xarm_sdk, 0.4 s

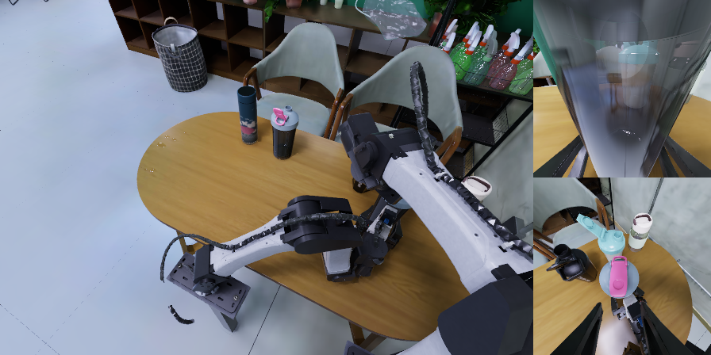R 343 -99 245, 60 -42 -68, -56 -83 2, 51. L 387 -129 54, 99 -13 0, -13 -99 0, 76. Camera -119 3 714, 56 28 -78, 46 -89 0
right.set_servo_cartesian([342.7, -98.6, 244.7, 178.4, -47.5, -32.9])
right.set_gripper_position(465)
left.set_servo_cartesian([386.7, -128.7, 54.4, 115.5, -89.9, 57.1])
left.set_gripper_position(690)

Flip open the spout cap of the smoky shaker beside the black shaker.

right.set_servo_cartesian([342.8, -98.6, 244.8, 178.4, -47.5, -32.9])
right.set_gripper_position(462)
left.set_servo_cartesian([384.7, -125.2, 48.8, 233.4, -89.0, -60.2])
left.set_gripper_position(450)
